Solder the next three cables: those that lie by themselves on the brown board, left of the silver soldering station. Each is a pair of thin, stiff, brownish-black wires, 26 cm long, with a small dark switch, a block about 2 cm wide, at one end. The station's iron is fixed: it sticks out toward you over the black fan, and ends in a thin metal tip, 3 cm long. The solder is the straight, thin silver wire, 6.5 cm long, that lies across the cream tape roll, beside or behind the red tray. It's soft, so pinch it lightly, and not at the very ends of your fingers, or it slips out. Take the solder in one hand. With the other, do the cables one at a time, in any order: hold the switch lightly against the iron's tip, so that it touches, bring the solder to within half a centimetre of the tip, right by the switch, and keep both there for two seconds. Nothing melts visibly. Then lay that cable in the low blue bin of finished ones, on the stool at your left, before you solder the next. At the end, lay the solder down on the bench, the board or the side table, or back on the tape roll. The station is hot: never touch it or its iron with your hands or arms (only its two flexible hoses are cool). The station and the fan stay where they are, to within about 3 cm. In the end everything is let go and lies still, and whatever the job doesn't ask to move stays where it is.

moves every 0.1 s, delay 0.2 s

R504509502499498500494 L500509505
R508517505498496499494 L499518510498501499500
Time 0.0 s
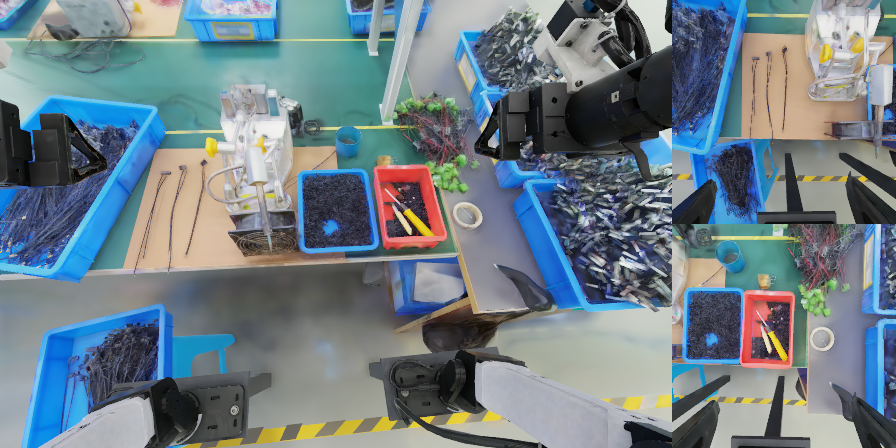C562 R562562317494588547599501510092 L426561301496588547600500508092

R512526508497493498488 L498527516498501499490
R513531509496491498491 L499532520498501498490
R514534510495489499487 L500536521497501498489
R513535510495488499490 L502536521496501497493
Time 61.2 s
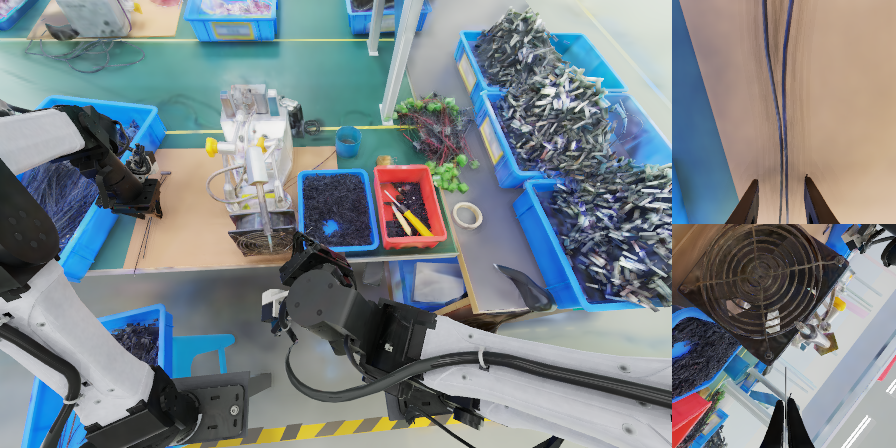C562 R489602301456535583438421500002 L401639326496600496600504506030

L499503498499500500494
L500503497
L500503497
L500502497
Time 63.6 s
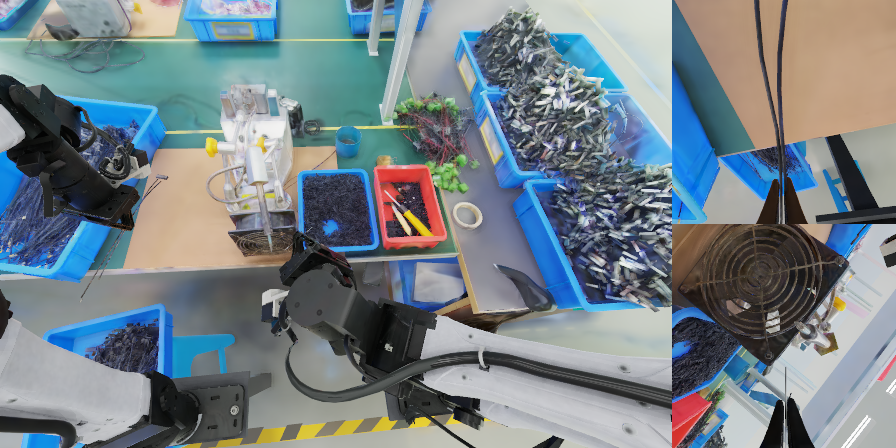C562 R489602301456535583438421500002 L409616307497600493597502477002

L518473472504527499499
L520476476504528499499
L523481482504529498499
L526483485504530498499
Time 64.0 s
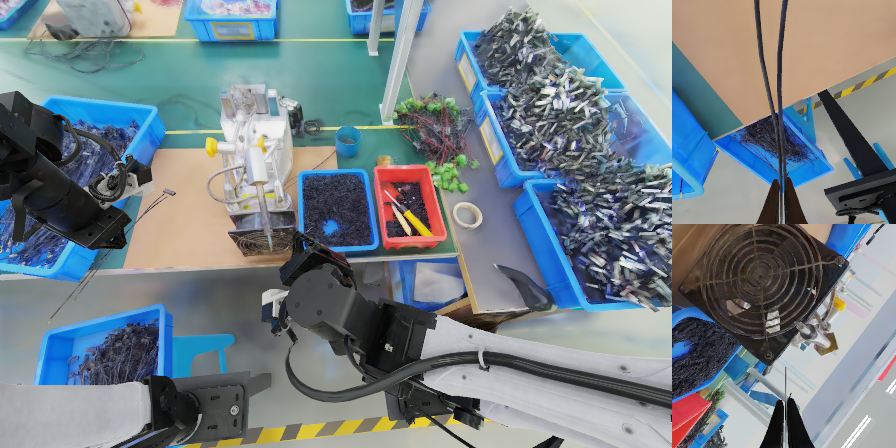C562 R489602301456535583438421500002 L413609296496600494590501456002

L529485490504530498499
L531486493504530497499
L531488496503530497499
L532489497503529497499
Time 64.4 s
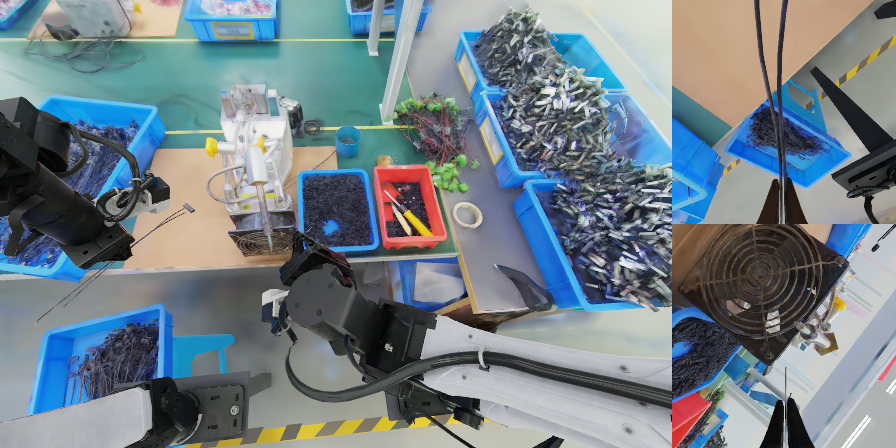C562 R489602301456535583438421500002 L420607291495600494575500434002

L531490499503528496499
L529490500503525496499
L524491500504520496499
L521491500504517496499
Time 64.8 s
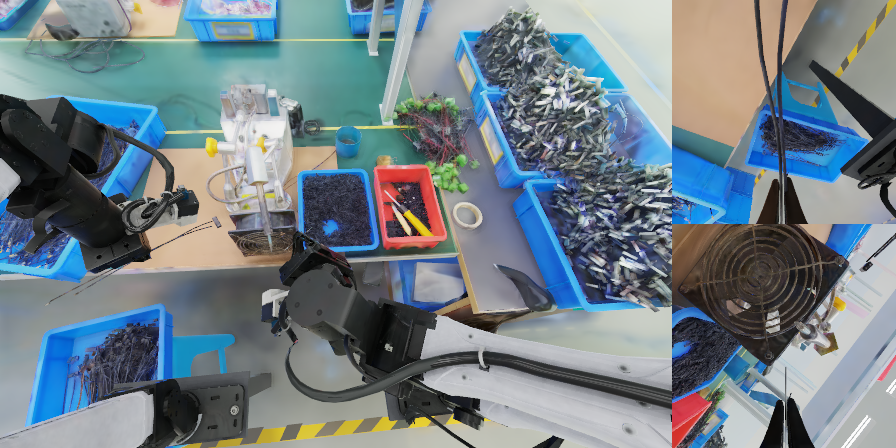C562 R489602301456535583438421500002 L428606291495600494556498417002

L519491499504515496499
L518491500504514496499
L518491499503512496499
L515491499503510496499
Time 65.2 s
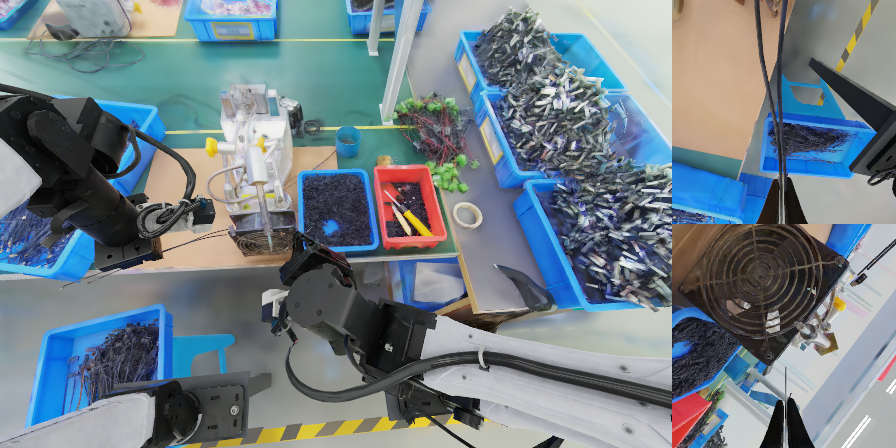C562 R489602301456535583438421500002 L433606291495600495539497408002

L515491499503510496499
L516491500504510496499
L515491500504509496499
L512491499503506496499
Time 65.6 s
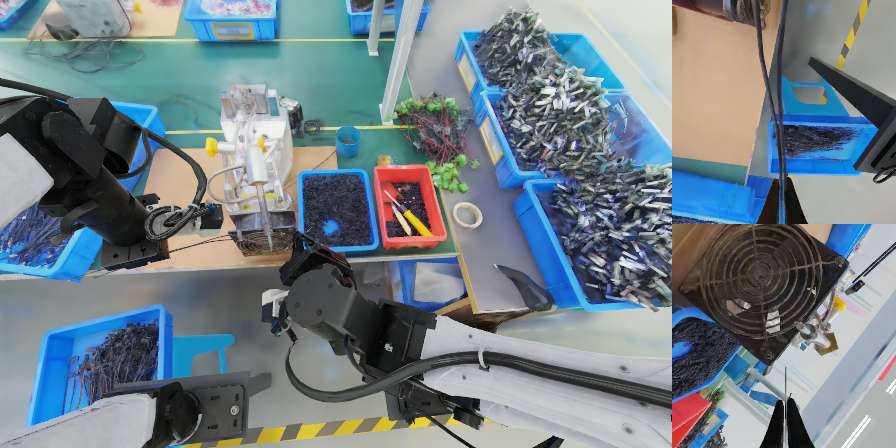C562 R489602301456535583438421500002 L436606291495600495531496405002

L509491499503504496499
L508491499504503496499
L508491499504503496499
L508491499504503496499
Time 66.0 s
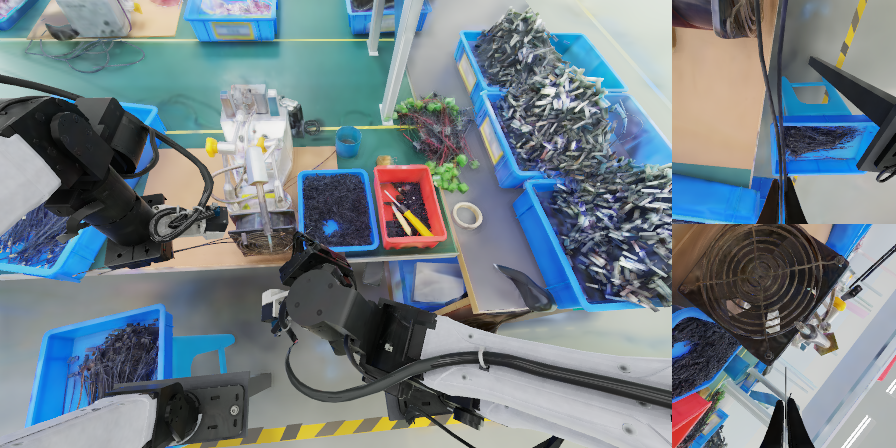C562 R489602301456535583438421500002 L437606292495600495527496404002

L507492499503503497499
L505495499502502498499
L503497501
L501498501
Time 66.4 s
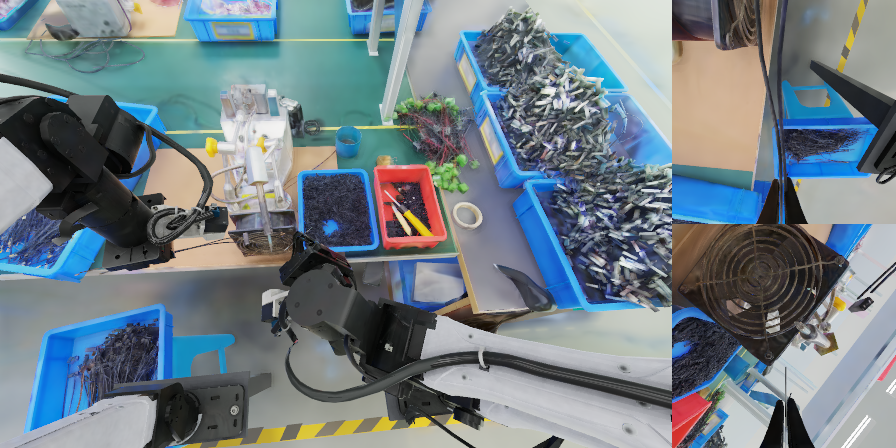C562 R489602301456535583438421500002 L439604291497600497525498403002

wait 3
R497501502 L501506500
R494502504 L503514498
R491503506 L506521496
R489503507 L507522496
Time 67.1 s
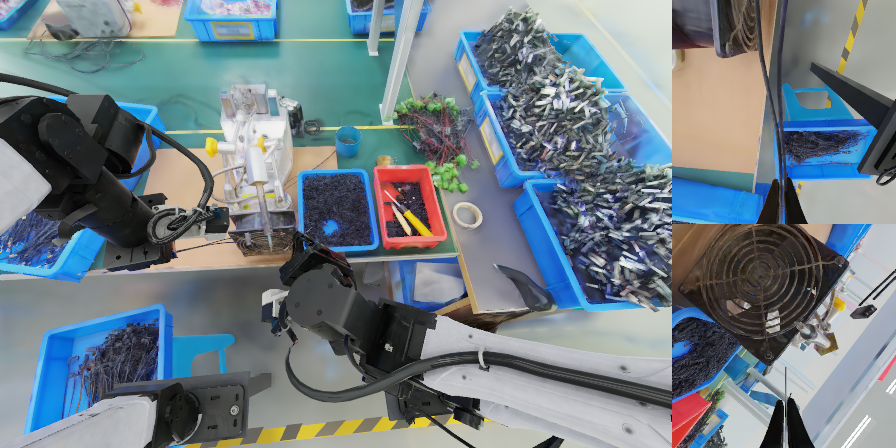C562 R489602301456535583438421500002 L440604291498600498524498403002

R489499507 L506517497
R487496506 L505512498499497500499
R487495506 L505510499499496500499
R488496505 L505507500499496500499
